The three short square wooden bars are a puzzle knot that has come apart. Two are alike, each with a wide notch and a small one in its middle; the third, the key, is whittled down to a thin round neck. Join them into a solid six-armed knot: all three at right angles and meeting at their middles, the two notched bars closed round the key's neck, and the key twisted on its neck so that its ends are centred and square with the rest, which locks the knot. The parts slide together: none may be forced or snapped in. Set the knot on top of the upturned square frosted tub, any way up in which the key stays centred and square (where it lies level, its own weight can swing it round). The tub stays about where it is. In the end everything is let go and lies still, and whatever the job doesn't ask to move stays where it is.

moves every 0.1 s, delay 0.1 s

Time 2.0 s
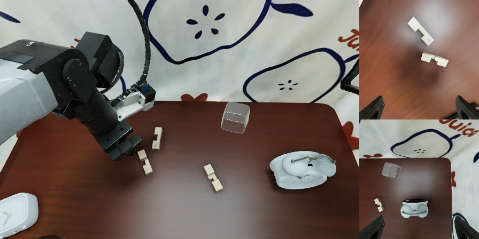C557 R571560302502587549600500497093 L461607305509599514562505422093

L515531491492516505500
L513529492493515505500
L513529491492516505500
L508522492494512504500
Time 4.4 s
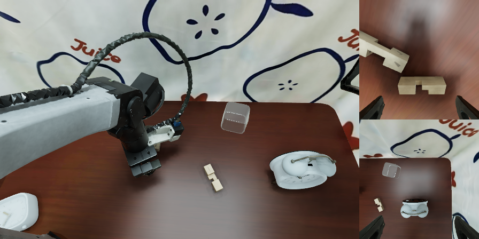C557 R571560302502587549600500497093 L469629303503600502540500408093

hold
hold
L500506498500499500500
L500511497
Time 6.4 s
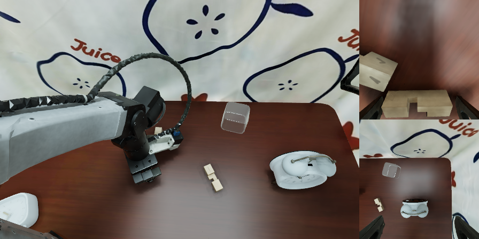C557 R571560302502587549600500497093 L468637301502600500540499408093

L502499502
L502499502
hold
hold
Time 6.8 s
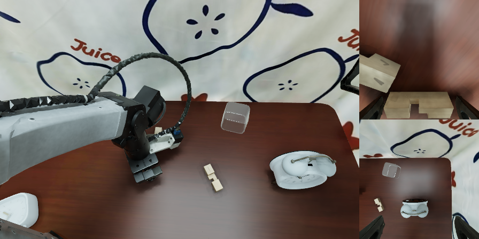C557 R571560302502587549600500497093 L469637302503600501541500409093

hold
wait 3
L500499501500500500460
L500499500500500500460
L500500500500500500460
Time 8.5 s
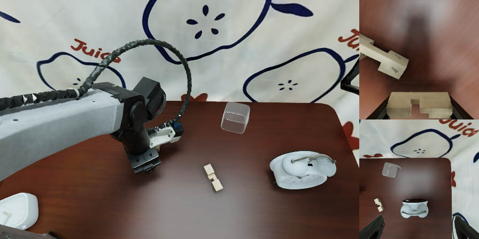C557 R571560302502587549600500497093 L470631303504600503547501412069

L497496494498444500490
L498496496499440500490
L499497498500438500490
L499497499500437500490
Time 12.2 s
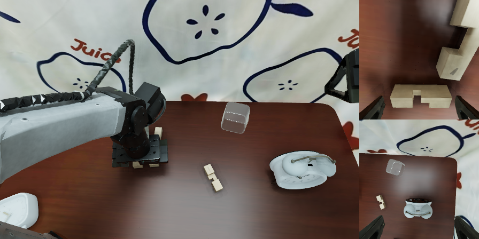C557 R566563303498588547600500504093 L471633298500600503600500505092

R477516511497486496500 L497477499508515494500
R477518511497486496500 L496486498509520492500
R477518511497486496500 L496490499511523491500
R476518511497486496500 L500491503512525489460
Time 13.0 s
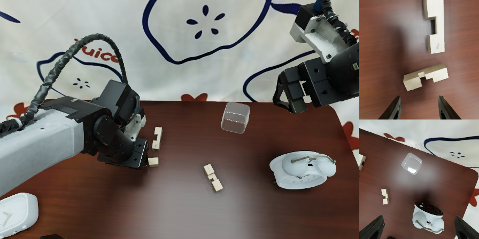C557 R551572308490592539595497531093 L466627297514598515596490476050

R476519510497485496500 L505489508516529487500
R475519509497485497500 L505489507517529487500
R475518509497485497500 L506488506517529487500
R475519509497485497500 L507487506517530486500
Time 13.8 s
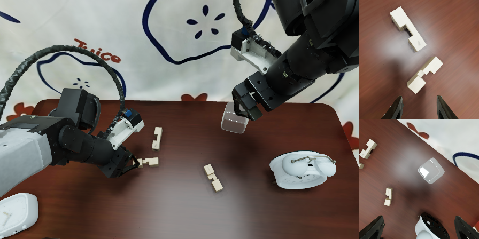C557 R536584314485595526581496558093 L463627299544587521570481431045

R473513510498484498500 L508487503518530486500
R472512510498484498500 L508489501517531486500
R472512510498484498500 L507490500516530485500
R471513509498484498500 L507488501517530485500
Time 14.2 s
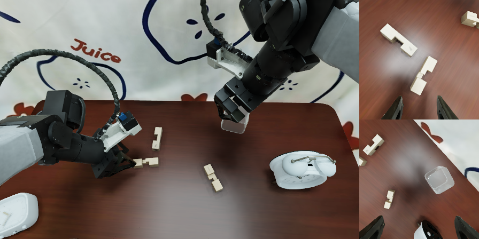C557 R529589316485597521573496568093 L462626301556581520552485416045

R471513509497484498500 L507485503519529485500
R472514508497484499500 L508484503519529484500
R472514508497484499500 L507485502519529484500
R480509503497488499500 L507485501515521487500
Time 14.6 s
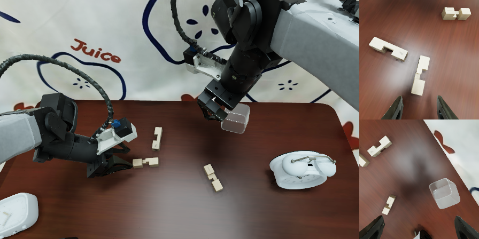C557 R520595320485598516561497579093 L462627302569572511525491404045

R480508502497488500500 L506489500512516489500
R481507501497489500500 L506492500510511491500
R481508500496489500500 L504495501507509491500
R485507498496491500500 L503494502506506492500
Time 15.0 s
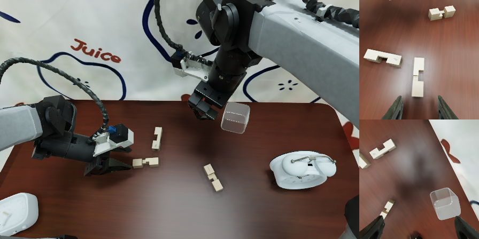C557 R515598323485598514554497584093 L463628302574567505509498400045

R487507496496492500500 L504494503505504493500
R489505496496493500500 L504494503504502494500
R487505497496492500500 L505496504503501494500
R487506497496492500500 L505497504503500494500
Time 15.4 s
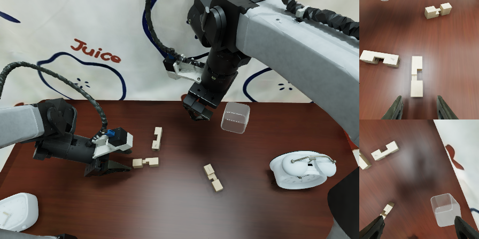C557 R513599324485598512549497587093 L463629302575566504505499400045

R488507495495493499500 L505498504503500494500
R488506495495493499500 L505499503503500494500
R490505495496494500500 L505499502502500494500
R493503494496495500500 L505497501502500494500
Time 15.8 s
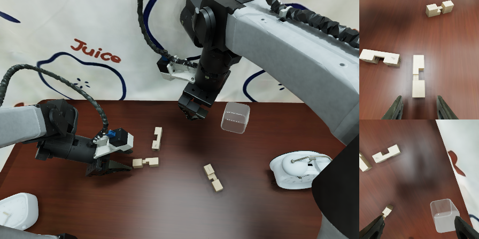C557 R510601325485598510545498589093 L463631302576565504505500400045

R495502493496496500500 L504494501503500495500
R496502493496497500500 L505493501503500494500
R495502493497497500500 L505493501502500494500
R495503493497497500500 L504492502502500494500
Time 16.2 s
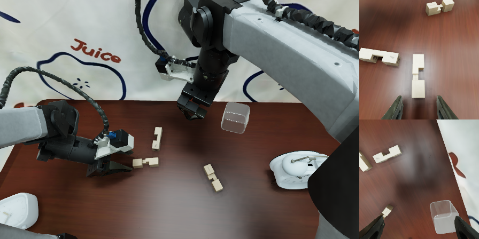C557 R509601325485598510543498590093 L463632302576565504505500400045

R496502494497497501500 L504493501502500495500
R498502496 L503495500501500497500
L502497499
L501498499
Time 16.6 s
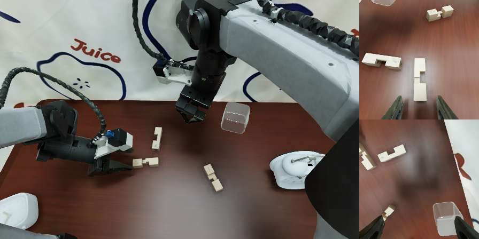C557 R508602324484599507541500591093 L464630303578562506505502400045

hold
hold
hold
hold
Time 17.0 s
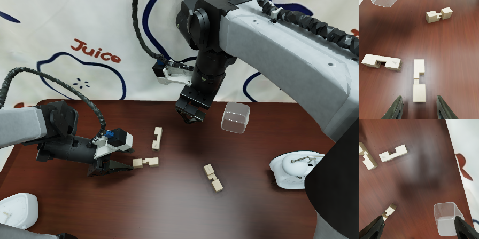C557 R508602323484599506540501591093 L464630303579561505505502400045

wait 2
L501505501
L503510501
L503510501
L503513501
L504514502
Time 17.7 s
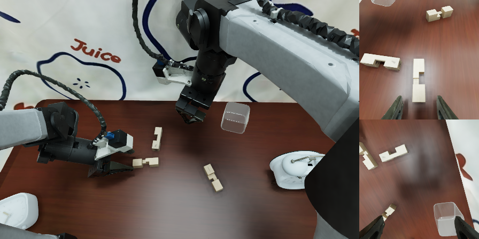C557 R508602323484599506540501591093 L464631303579561506506503400045

L505515501
L504512502
L504511502
L504512502
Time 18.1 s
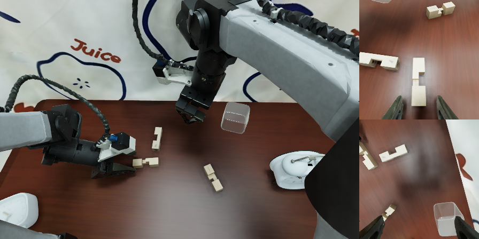C557 R508602323484599506540501591093 L465633303579561506505503400045

L505514501
L505514501
L504511501
L503507501
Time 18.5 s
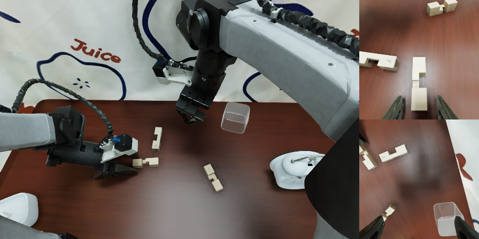C557 R508602323484599506540501591093 L466636303579562506505503400045

L502506501
L502505500
L502505500
L502505500
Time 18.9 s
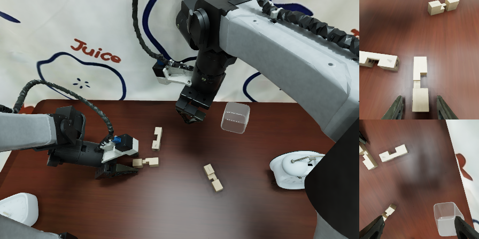C557 R508602323484599506540501591093 L466636303578562507506504400045

L502504499
L501503499
hold
hold
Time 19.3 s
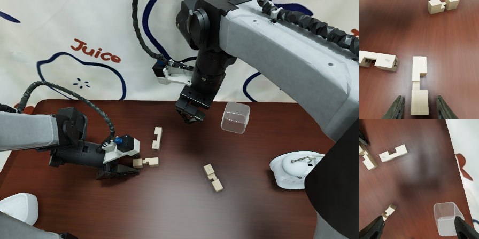C557 R508602323484599506540501591093 L466637303578562506506502400045

hold
hold
L500500500500500500460
L500500500500500500460
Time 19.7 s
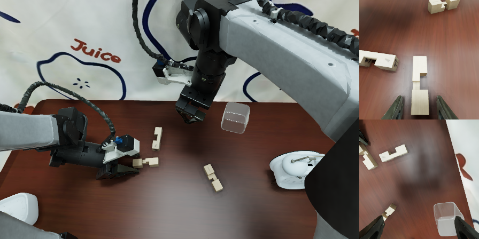C557 R508602323484599506540501591093 L466638303578562506506502400035

L500500500500500500477
L500500500500500500483
L500500500500500500483
L500500500500500500483
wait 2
R493504499500498499500 L500485500
R486508497500495499500 L499470500
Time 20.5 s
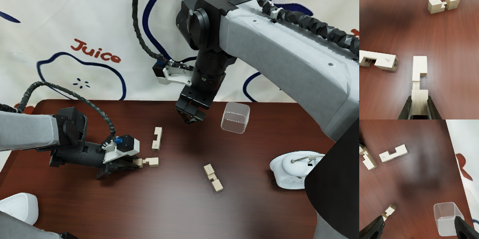C557 R508602323484599506540501591093 L466638303578562506506502400019

R481512497500493500500 L493459501499494498490
R476517495500491499500 L486453504499489497490
R475520496500491499500 L479458501496482495490
R476522496499490499500 L473462499494477494490
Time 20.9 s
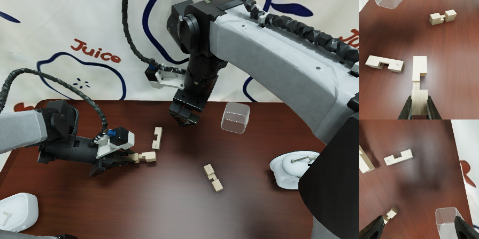C557 R504603322483598506536501593093 L464628304579561510511502401019

R477522496499490499500 L472464499494475493490
R478522496499490499500 L472464500494474492490
R477520496500490500500 L472464500494474492490
R476519496500490500500 L472464500494474492490
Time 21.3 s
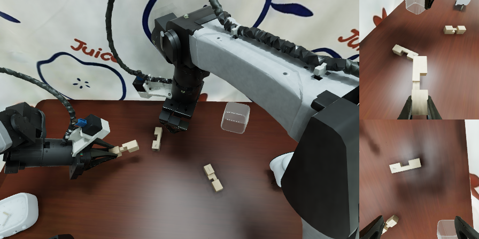C557 R497608321484599504527501596093 L454619303577557528537496407019

R475520496500490500500 L472465502495474492490
R475521495499490500500 L472466504495474492490
R474520496500490500500 L472472507495473492490
R474518496500490500500 L472476510495473492490
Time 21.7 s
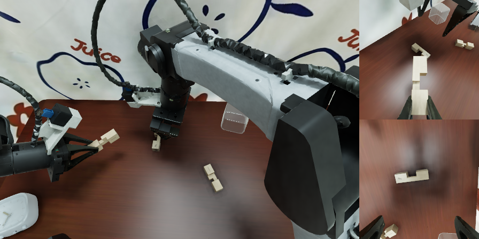C557 R491613320484599502519501598093 L445611303571555545560487421019

R476518497500490501500 L474481513496473493490
R479519497500490501500 L475485516497473494490
R486518497500493501500 L476491519498472494490
R489516498499495500500 L476496520497471494490
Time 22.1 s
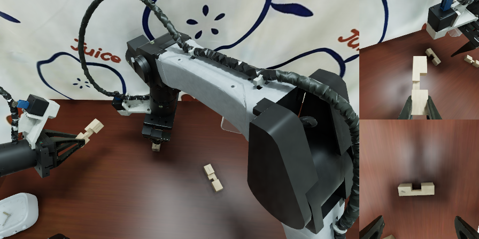C557 R486617319484599501512501599093 L439608304562553557576478438019

R492515497499497500500 L475500523497470494490
R494518496498497500500 L473502526498469496490
R495518496 L471505529498469498490
R496519495498498499500 L470506531498469499490
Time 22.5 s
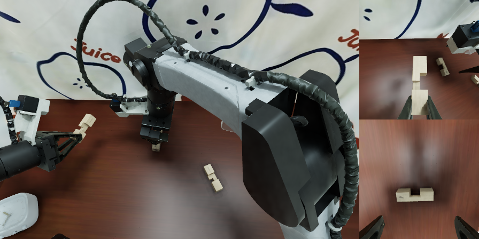C557 R484619320483598503509499600093 L435610307549552570587465466019

R497518494497498499500 L473500526500476502490
R498518493497498499500 L472498525501476503490
R498519493497498499500 L473497524501477503490
R499519493497498499500 L475499523501478503490
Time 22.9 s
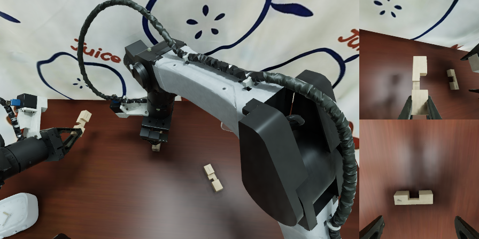C557 R483621320482598503509499600093 L432614312536555576590459487019

R498516493497498499500 L477496519502483504490
R498515494497498499500 L477496517503485504490
R498515493497498499500 L479496516503486505490
R498516493497498499500 L481497515503486505490
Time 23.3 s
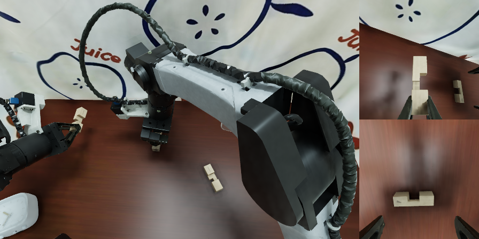C557 R483622320482598503509499600093 L429616316527556578590457501019

R499517493497498499500 L482497515503487505490
R499517493497498498500 L480496515503487505490
R499516493497498499500 L480496515503487505490
R499515493497498499500 L482494513503489505490
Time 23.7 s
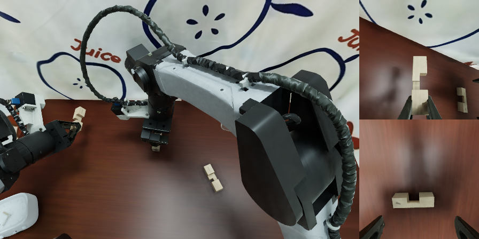C557 R483623320482598503509499600093 L428618318520558579589455510019

R499514493497498499500 L484492511504491506490
R499513493497498499500 L485491509505493506490
R499513493497498499500 L486490508505495506490
R499511493497498498500 L487491507505496506490
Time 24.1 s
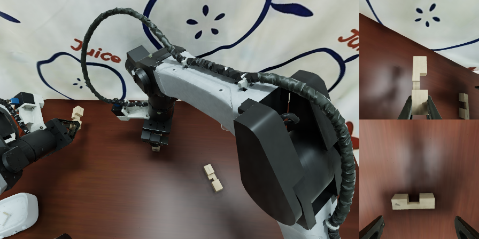C557 R483624320482598503509499600093 L427618319517559579588455515019

R499508495 L488491507505496507490
R499503497 L489491506504497506490
L492493504503498504490
R500498501 L495495503502499503490
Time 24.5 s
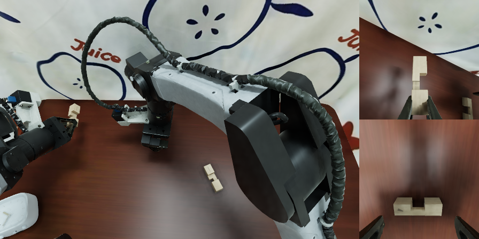C557 R483627318484599500507501600093 L425617320513557581589458516019

R500498501 L498495502
R500498501 L499496501
R500498501 L499496501
R500498501 L500497500
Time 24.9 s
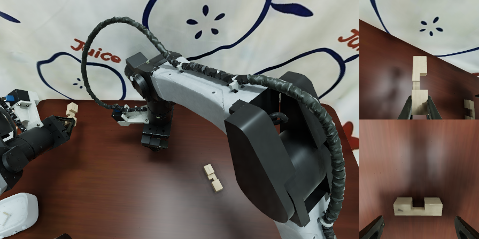C557 R483627318483599500507501600093 L424617320511557582590459517019

R500498501 L501498501
R500498501
R500498501
R500498501
R500498501
R500498501
R500498501
R500498501
R500498501
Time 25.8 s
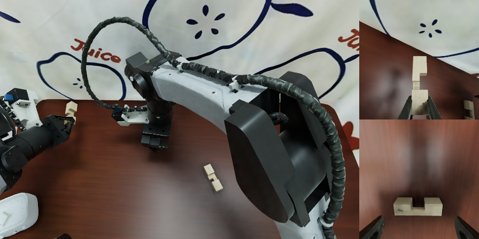C557 R483627318483599500507501600093 L424616321510556582590460516019

R500498501
hold
hold
hold
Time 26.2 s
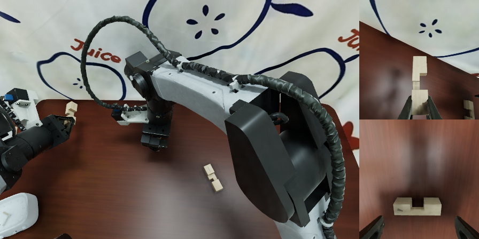C557 R483627319483599500507501600093 L424616321510556582590459516019

hold
R499505499
R498510498
R497514498
R498515497
R498516496
R498518496
R499520496
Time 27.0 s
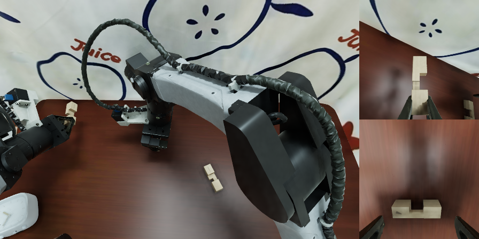C557 R482628319483598501507500600093 L424616321511556582590459516019

R500521495
R500522495
R500519495
R500517495
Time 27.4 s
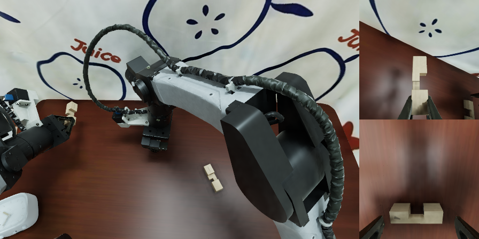C557 R482630319482598501507500600093 L424616321511556582590460516019

R500514495
R501514495
R501514495
R501514495
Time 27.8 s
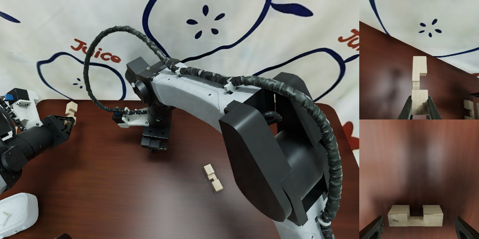C557 R482630319482598502507500600093 L424616321511556582590460516019

R501512495
R501508496
R500502499
hold
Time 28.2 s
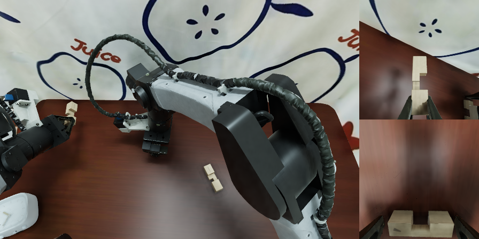C557 R482634317484599499506502600093 L424616321511556582590460516019

R500498501
hold
hold
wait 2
R500499501501500500460
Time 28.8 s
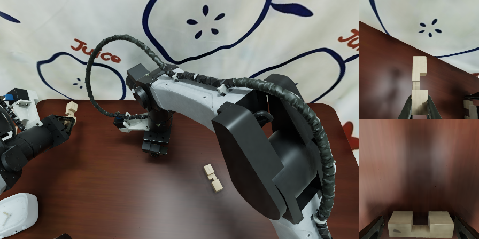C557 R482634317484599500507502600093 L424616321511556582590460516019

R500499501501500501460
R500499501501500500460
R500499500500499500460
R501499500500500500460
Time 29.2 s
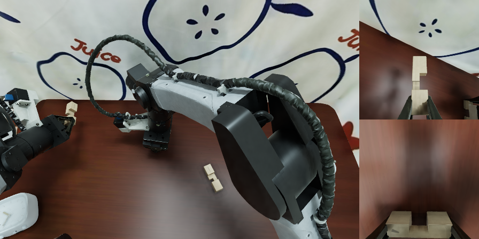C557 R482634318483599500507501600069 L424616321511556582590460516019

R500499500500500500460
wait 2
R501484500 L508500499500503500490
R500470501 L515500499500505500490
R500463502499504503490 L522500499500507499490
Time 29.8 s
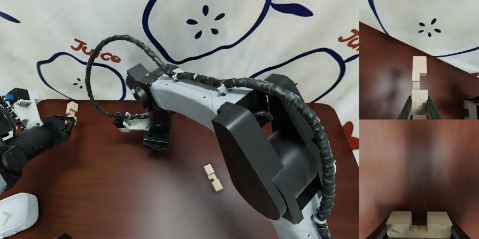C557 R482634317484599499507502600069 L425616321512556582590460515019

R500459503499508506490 L524501497500508499490
R502465501496514509490 L524502496499508499490
R500468500494519513490 L524504495499508499490
R500471502493523515490 L525506494498508499490
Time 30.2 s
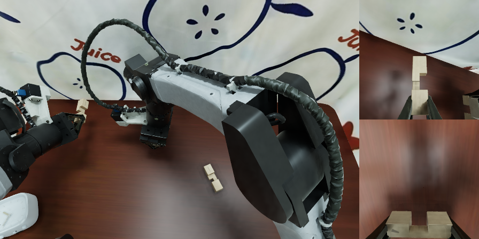C557 R482627317481598499514504599069 L432615322519555581591460506019

R499475501492524516490 L525507493498508499490
R497477500492524517490 L525508493498508499490
R494476502492524518490 L524508492498508499490
R493474503493525518490 L524508492498508499490
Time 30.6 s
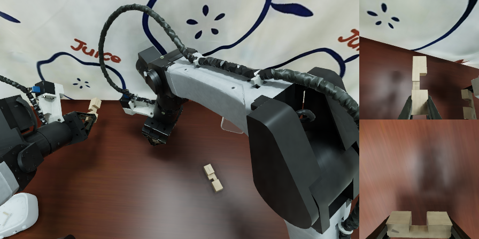C557 R484623317471596496535515592069 L439614322526555579592460497019

R493473506494525518490 L524508492498508499490
R493472505494525518490 L525508493498508499490
R493472506494525519490 L524508493497508500490
R493473507494525519490 L523508493498508500490
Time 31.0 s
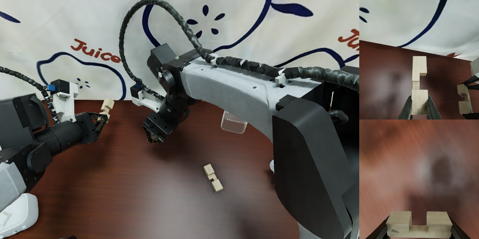C557 R484620316459591497554527580069 L447614322534555576591460488019

R493472508494525519490 L522508493498507500490
R493472509495525519490 L522507494498507500490
R493471509495525519490 L522507495498507500490
R493471510495524519490 L521507496498507500490
